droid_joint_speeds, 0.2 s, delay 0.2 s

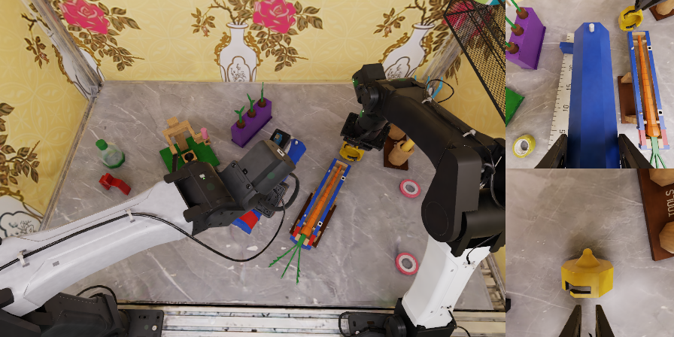R joints 7 119 97 -57 6 33, 441 -267 90, 20 -9 -97, -45 -90 -1, 12. L joints -57 94 78 -40 -15 -20, 271 -24 194, 53 -31 -79, -52 -85 -2, 48. Camera 10 -9 726, 49 3 -87, 2 -100 -2

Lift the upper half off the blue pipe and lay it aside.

[0.19, -0.23, 0.03, -0.39, -0.07, 0.24, 0.86, 0.29, -0.32, -0.10, -0.27, 0.18, 0.26, 0.97]
